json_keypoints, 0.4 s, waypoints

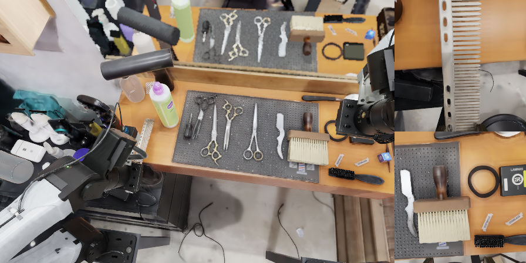R 323 -259 191, 35 -4 -94, -8 -100 1, 40. L 190 241 71, 31 -3 -95, -8 -100 0, 25. Camera 55 5 714, 38 12 -92, 13 -99 -7
{"right": {"points": [280.9, -254.5, 303.4, 325.2, -229.0, 190.8, 320.1, -288.5, 191.2]}, "left": {"points": [152.0, 244.1, 184.7, 187.9, 218.3, 71.0, 191.6, 262.8, 70.8]}}

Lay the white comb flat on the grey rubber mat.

{"right": {"points": [281.1, -254.5, 303.4, 325.4, -228.8, 190.7, 320.3, -288.9, 191.2]}, "left": {"points": [140.6, 194.9, 184.1, 167.7, 167.8, 69.4, 179.4, 195.9, 69.5]}}
